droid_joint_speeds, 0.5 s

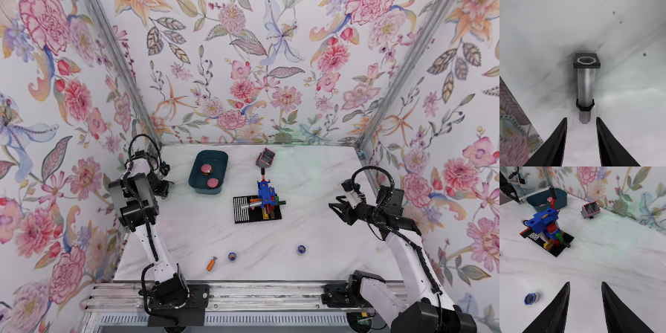R joints -13 55 40 -33 -41 -37, 272 -255 187, 64 52 -56, 63 -78 1, 43. L joints 23 126 97 -56 3 36, 402 469 33, 9 -1 -100, -22 -98 -1, 41. Camera -124 71 882, 63 -1 -77, 0 -100 1

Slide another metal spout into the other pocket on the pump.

[0.00, 0.00, 0.00, 0.00, 0.01, 0.00, 0.54, 0.00, 0.00, -0.01, 0.00, 0.00, 0.00, 0.55]
